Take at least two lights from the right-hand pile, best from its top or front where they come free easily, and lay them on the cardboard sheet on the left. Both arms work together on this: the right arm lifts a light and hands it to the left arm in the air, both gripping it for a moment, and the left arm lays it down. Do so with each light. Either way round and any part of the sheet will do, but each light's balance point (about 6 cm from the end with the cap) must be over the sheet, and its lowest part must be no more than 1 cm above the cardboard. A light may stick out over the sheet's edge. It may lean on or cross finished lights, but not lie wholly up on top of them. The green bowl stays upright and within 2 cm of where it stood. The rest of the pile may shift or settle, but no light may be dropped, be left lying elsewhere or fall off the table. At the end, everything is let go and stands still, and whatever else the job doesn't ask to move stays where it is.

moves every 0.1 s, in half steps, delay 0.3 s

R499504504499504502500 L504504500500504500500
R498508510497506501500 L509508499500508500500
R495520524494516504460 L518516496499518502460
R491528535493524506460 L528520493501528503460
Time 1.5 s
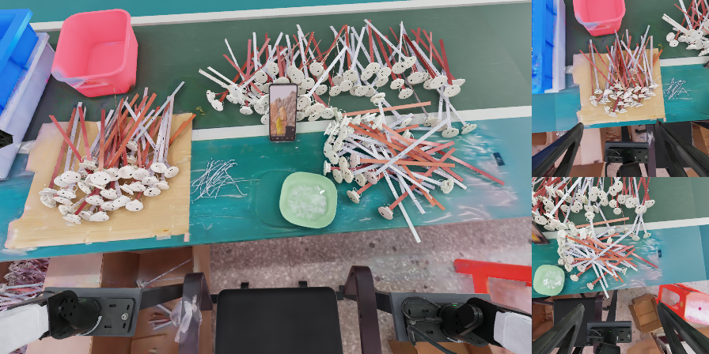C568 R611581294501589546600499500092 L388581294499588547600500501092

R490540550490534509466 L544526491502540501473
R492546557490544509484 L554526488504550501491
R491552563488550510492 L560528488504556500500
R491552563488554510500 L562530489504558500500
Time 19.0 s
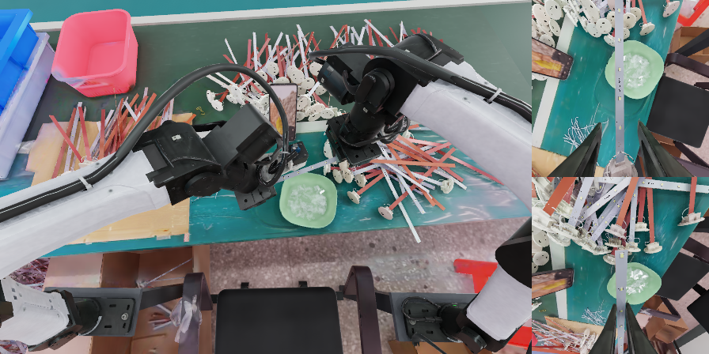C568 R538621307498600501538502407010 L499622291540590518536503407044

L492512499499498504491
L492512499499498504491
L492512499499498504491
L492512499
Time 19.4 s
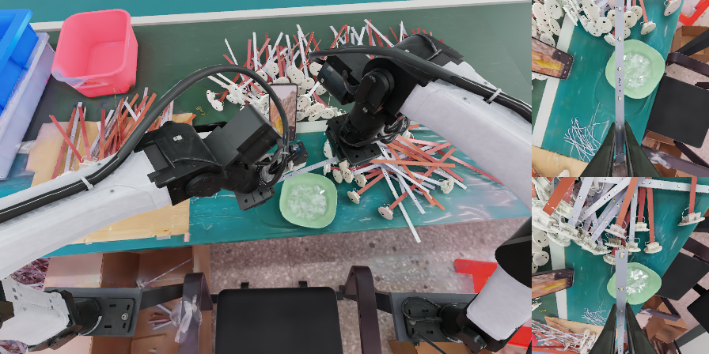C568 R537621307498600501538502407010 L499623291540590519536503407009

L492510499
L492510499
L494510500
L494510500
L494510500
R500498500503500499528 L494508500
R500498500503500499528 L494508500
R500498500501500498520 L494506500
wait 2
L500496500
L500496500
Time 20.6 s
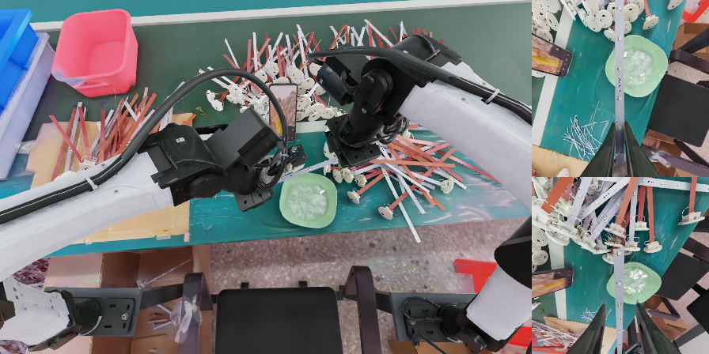C568 R537621306498600501538502407036 L498624291538591519537504407009

R511498504502502501500 L491498496
R518492509 L479498492
R541480515506502502500 L455496483
R558466522509500504500 L440482478505500493491
R557466519509500504500 L452460484506500489491
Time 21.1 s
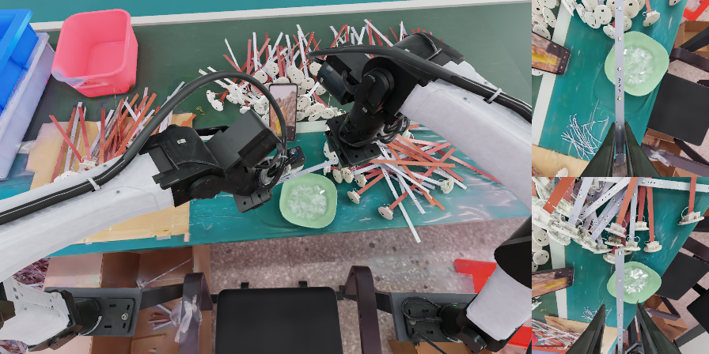C568 R537621307498600501538502407037 L497626290536592517537503407009

R568466513509500505500 L449454494509504486491
R576476509507502505500 L437466498509506488491
R588480511504504506500 L420476491505508491491
R567484508502504505500 L446472495504510489491
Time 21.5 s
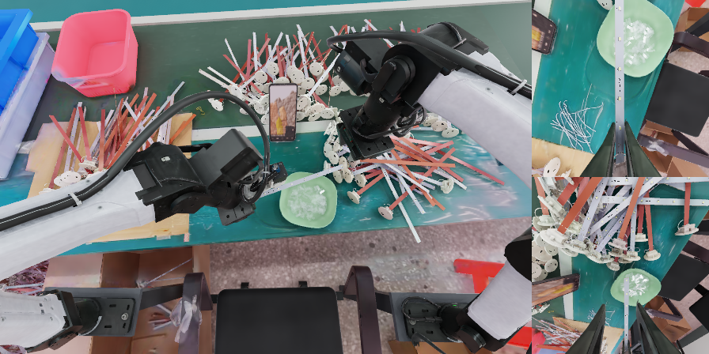C568 R543619310497600503535504407037 L488630285533593516537502407009

R564490505502504505500 L450470496504514489491
R568498502500506506500 L443474493504518489491
R579502500499508508500 L426478492504518489491
R566496501502506507500 L448474496504518489491
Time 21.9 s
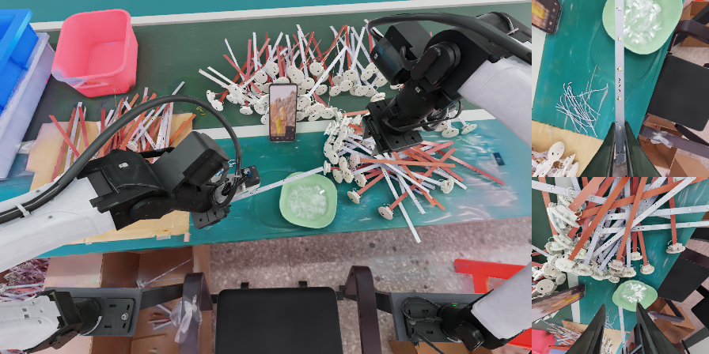C568 R555617313496600504531505405037 L475631283533593516536503407009

R565498499502506507500 L449476494504520489491
R567500497500506506500 L440482490502522490491
R578504497497508507500 L424486486501522492491
R565500499500506506500 L450480492504520489491
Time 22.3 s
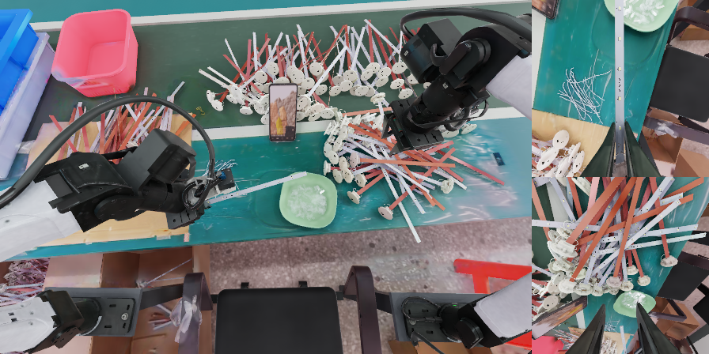C568 R566619314495600503524504403037 L464631282535593514531503405009

R561500497502506507500 L452480493506524489491
R565502497502508507500 L442484489504524491491
R577504499499510508500 L425488489504524491491
R563500498500508506500 L450484492506522489491
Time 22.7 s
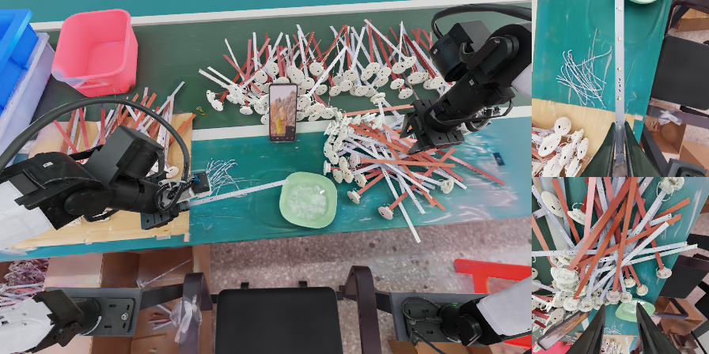C568 R578621315493600500517501402037 L452632281535593510526501403009

R561504497500506506500 L453484493507524488491
R565510497498506506500 L446486490506526489491
R575514498497508507500 L430488489506526489491
R561516497496506505500 L453486493509524488491
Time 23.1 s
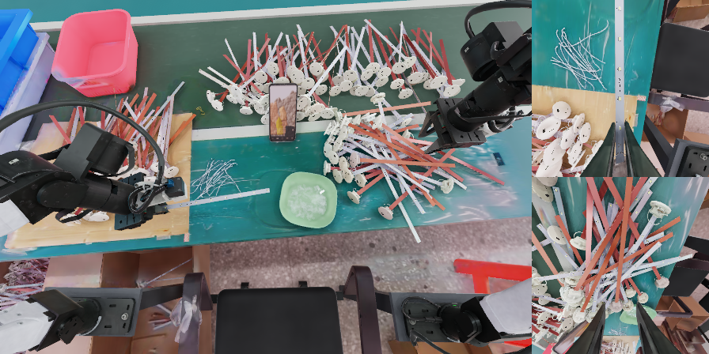C568 R589622316491600500510501400037 L440633280535594506519499402009

R544518497496504505500 L456496496511526489491
R537518499496502505500 L451506494509526488491
R538516501496504505500 L437518491506524489491
R533512502 L460510493508522490491
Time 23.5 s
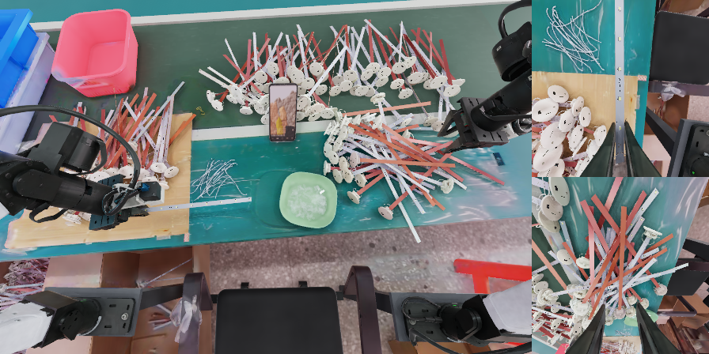C568 R600622317490599500503501400037 L429635278535593502513497401009

R518506503 L481530495508520490491
R506500502 L494542498506516489491
L496550499504510491491
L497542501504506491491
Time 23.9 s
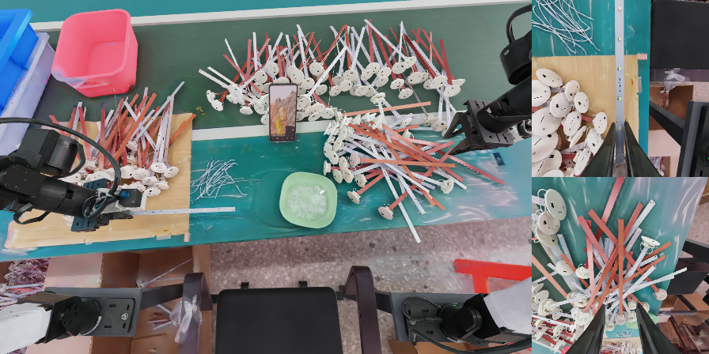C568 R604625317489599498501498400037 L419638277536593499505497400009

L499528502504504491491
L503522503504504491491
R504500500 L506516507505502491491
R504502500 L506512507505502491491
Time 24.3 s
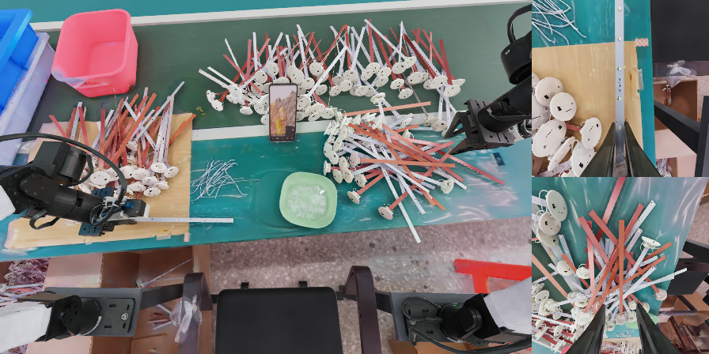C568 R604625317489599499501499400037 L417648276536593497501497400009

L507510505504502491491
L506510507504500491491
L508510507504500491491
L508508507504500491491
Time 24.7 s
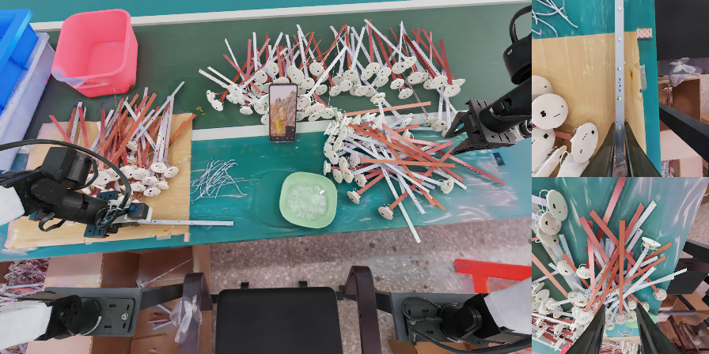C568 R605625318488599499502499400037 L417652275536593497499497400009

L506504507503500493491
L505500504503500493491
L505500504503500493491
L504500506503500493491
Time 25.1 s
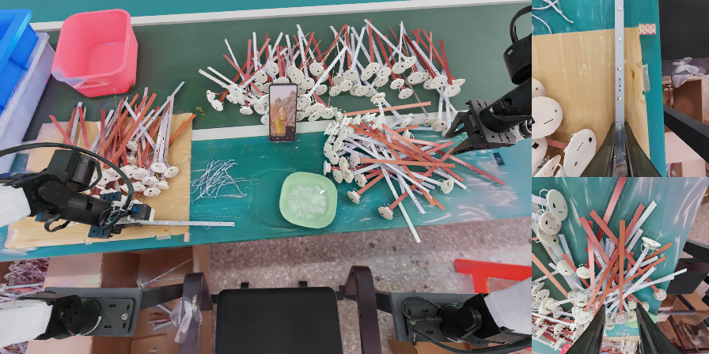C568 R605625318487599499502499400037 L417654276537593497499497400009

L505500504502500494491
L505500504502500494491
L505500504502500494491
L505500504502500494491
L504500506502500494491
R493510497500500500487 L505500504502500494523
R486518497500500500487 L504500506502500494523
R469540493497500501493 L505498504502500494517
R457554490 L504496506505500493500
R454568487 L504488506505500493500
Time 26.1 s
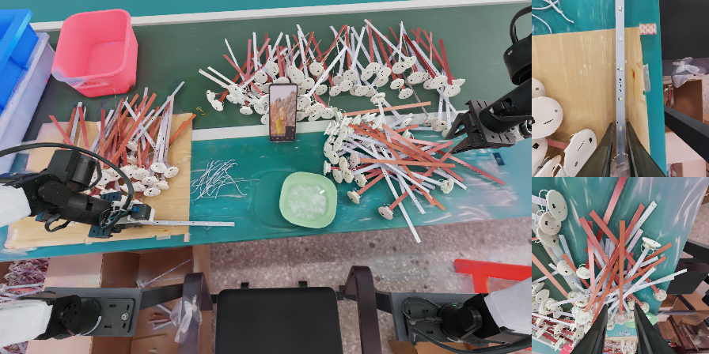C568 R605625317487599499502499400028 L417655276538593497499497400022

R460572487500504500500 L504480506504500495500
R473572488 L504474506505500493500
R483562487 L505444510507500494500
R492556488 L504414517508500495500
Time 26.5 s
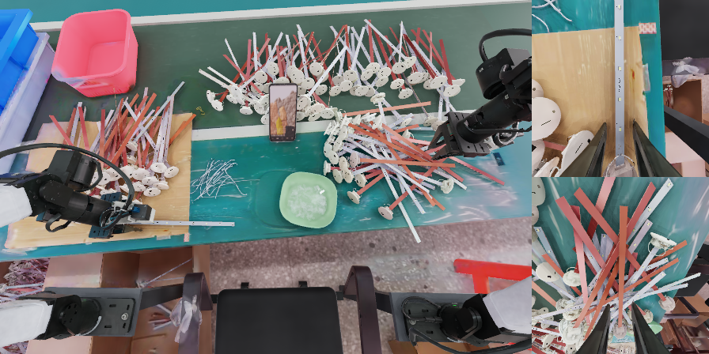C568 R600636317487599499503499400025 L417655275538593497499497400031

R495540492 L505416532515500493500
R493526491 L512414541519494494500
R494514493 L518410532513490494500
R493508495 L523396534513486494500
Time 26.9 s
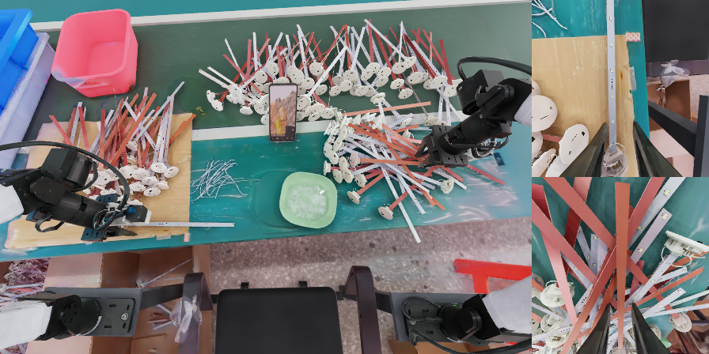C568 R599646317487599500501500400025 L417649273538592493499493400031

R494508493 L522414534513488494500
R494506493 L528420534513482494500
R493506495 L531422531508478495500
R495506496 L533416532510476495500
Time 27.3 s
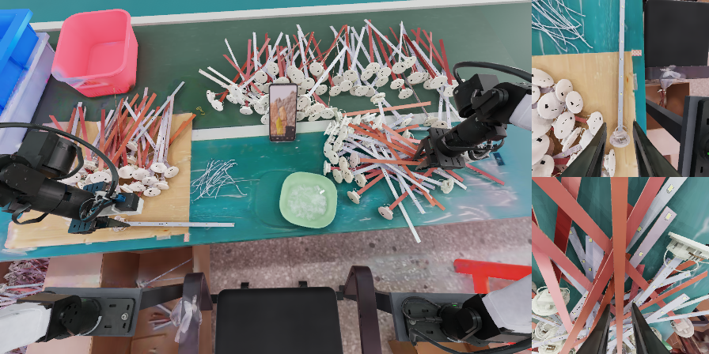C568 R599648316487599500501500400025 L418638276538593497503495400031

R495506496 L529422530510476495500
R493506495 L523434524508480495500
R493506495 L520442520506482496500
R493506495 L517448517508486496500
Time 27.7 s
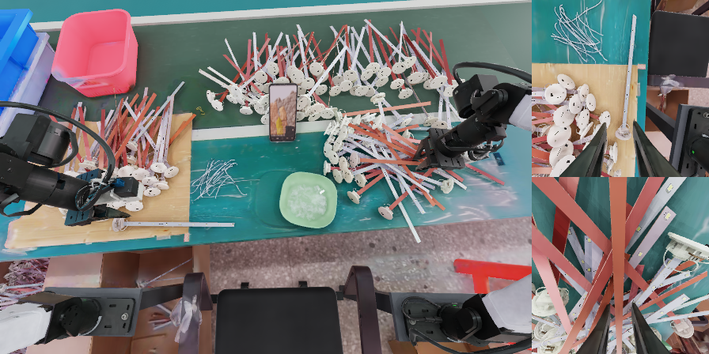C568 R599648316487599499501500400025 L422629280538593501512497401031

R495506496 L517452517508488495500
R495506496 L514456514508490495500
R495504496 L514456514508492495500
R495504496 L514454514508492495500
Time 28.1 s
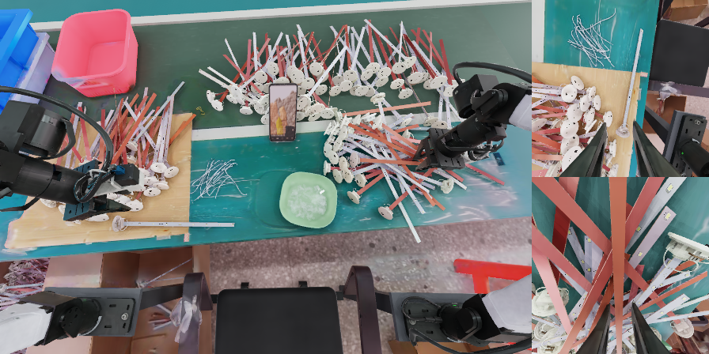C568 R599648316487599499501499400025 L425624282537593504520497402031

R495504496 L514454514510492495500
R495504496 L512460513510494495500
R495504496 L509466510508496495500
R494504498 L507468509508498495500
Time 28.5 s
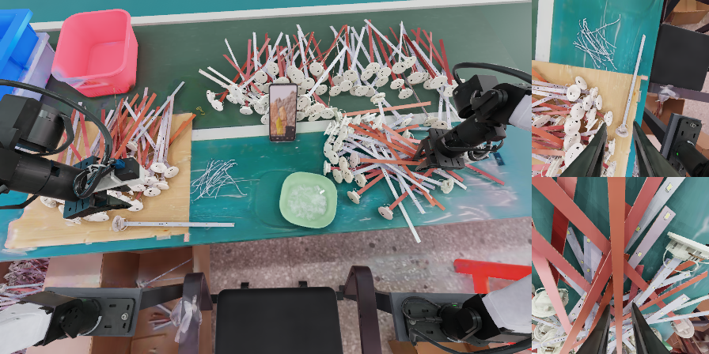C568 R599648316487599499501499400025 L426621283537593506524496403031

R496502499 L507468509508500495500
L507470509508500495500
L507470509508500495500
L507472509508500495500
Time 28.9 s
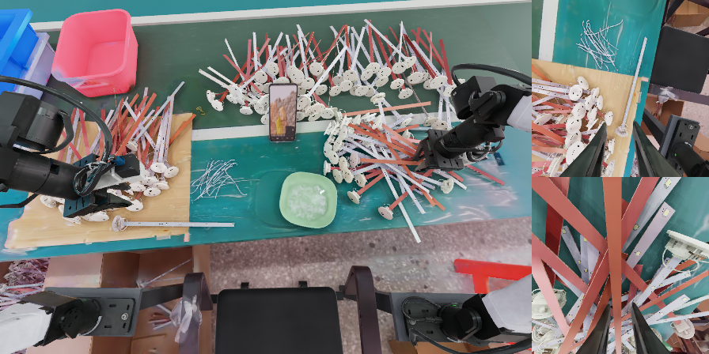C568 R598649316487599499500499400025 L426620283536593506526496403031

L508472507508500495500
L508472507508500495500
L508472507508500495500
L508472507508500495500
L508472507510500495500
L506476507508502496500
L507478505508502496500
L506478507508502496500
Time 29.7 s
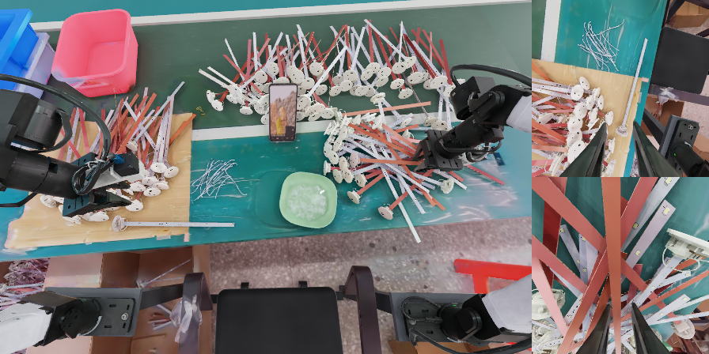C568 R598649315487599499500499400025 L426620283537593507526497404031

L505480504508502496500
L505480504508500496500
L505480504508500496500
L505480504508500496500
L505480504506502496500
L503480503506502496500
L505482504506502496500
L503484503506502496500
L503484503506502496500
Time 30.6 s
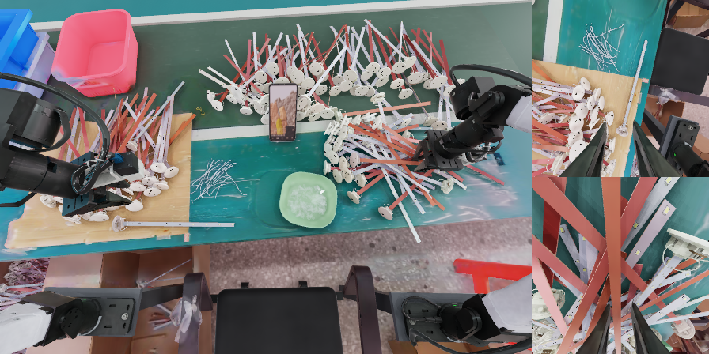C568 R598649315487599499500499400025 L427619284537593508526498404031

L503486503506502496500
L506486502505502498500
R500500500500500500476 L506486502505502498500
R499500502500500500476 L504486501505502498500
R500500500500500500491 L503486503506500496500
R500500500498500499491 L503486503506500496500
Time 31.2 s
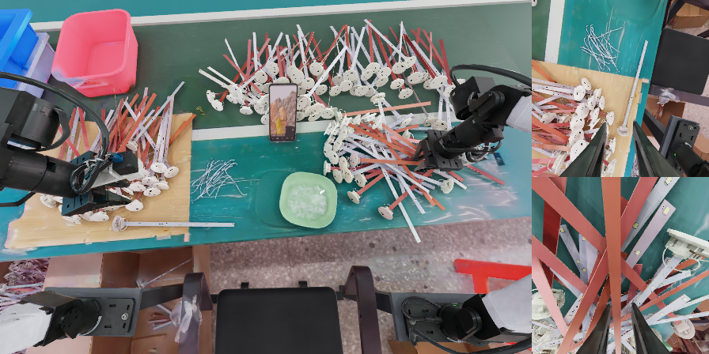C568 R598649315487599499500499400017 L427618284537593508526498404031

R500500500498500499491 L503486503
R500492500 L502488501
R499484502 L502488501
R500466504 L504488501
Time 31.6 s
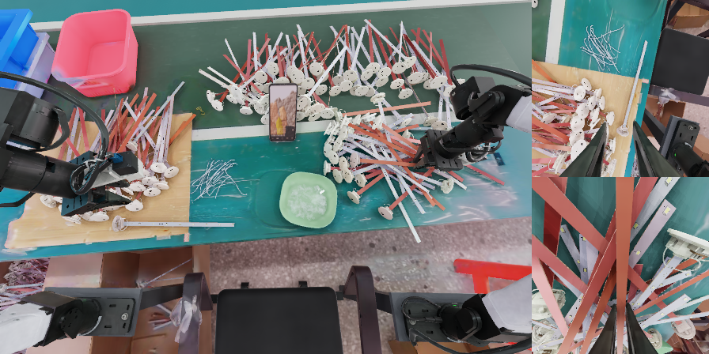C568 R598649316487599499500499400010 L427618284537593508526498403031

R500446506 L504488501
R500420517509498499491 L504488501
R500400522513498500491 L502488501
R500410522515500501491 L502488501
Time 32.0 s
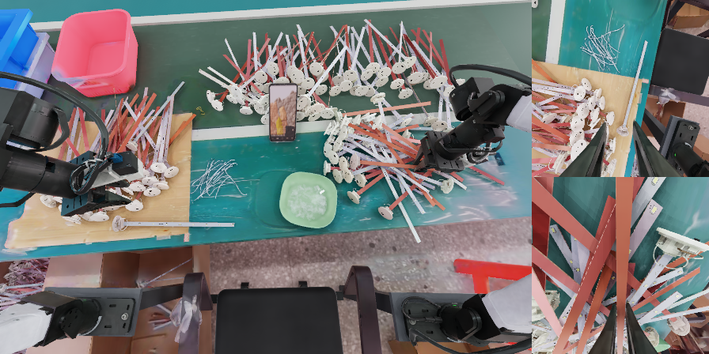C568 R598648313487599495500495400010 L427618284537593508526498403031

R495400524517498500491 L510488502503500497512
R489396517515498501491 L516486502503500497512
R485388516515496499491 L520486503503500497506
R465398515518494498491 L532482506
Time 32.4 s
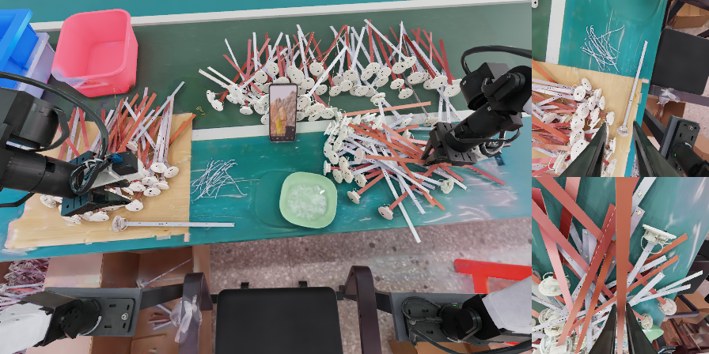C568 R598639314488599494500494400010 L427618284537593508526498403034

R444410507518492498491 L544480508505496498500
R432422500513492499491 L551480511505494498500
R425440495511492498491 L561482514505492498500
R425456495513492499491 L569482515503490497500
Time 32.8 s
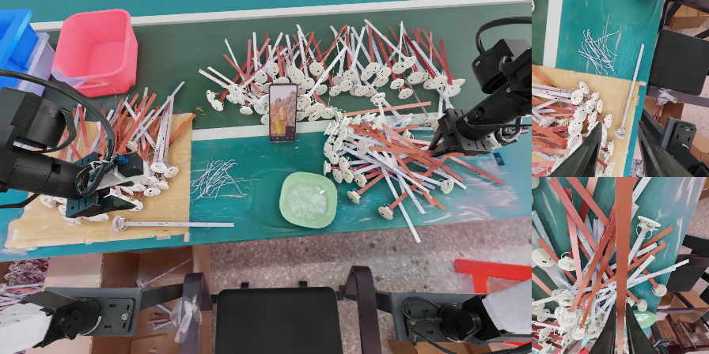C568 R594627314488599496503496400010 L431617283537593508525498403043

R420466491513492499491 L575484515503488499500
R449468494511496500491 L551490513501488498500
R449474494509496499491 L552488515501488498500
R441478493509496499491 L563486515503488499500
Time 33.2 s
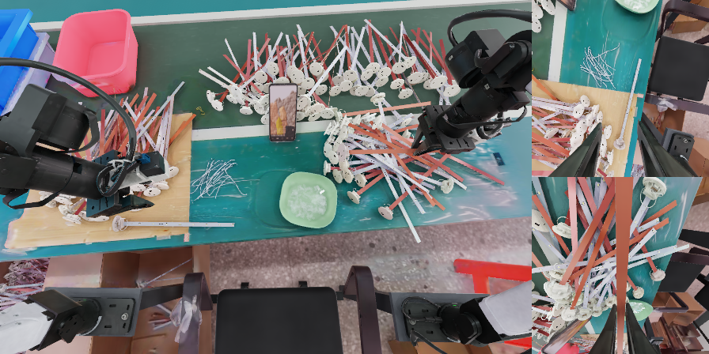C568 R580622312490599496511497401010 L441615283538592510524501403043

R423480488509492499491 L581482518503490499500
R445480494509496499491 L555488514503490499500
R448480497509496499491 L556488517503488499500
R441482499509496499491 L563486515503488499500
